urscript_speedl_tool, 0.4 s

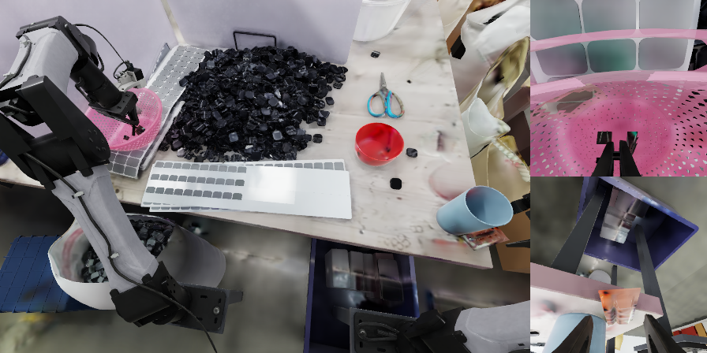R 459 523 110, -34 94 -8, 26 1 -96, 49. L -410 485 426, 3 100 5, 95 -1 -32, 7. Camera 553, -7 90 44, 100 8 0

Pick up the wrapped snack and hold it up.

speedl(in_tool([-0.002, 0.000, 0.018, -0.04, -0.06, 0.00]), a=5) # right
rq_move(116) # right
speedl(in_tool([0.000, 0.000, 0.000, 0.00, -0.01, 0.00]), a=5) # left
rq_move(205) # left
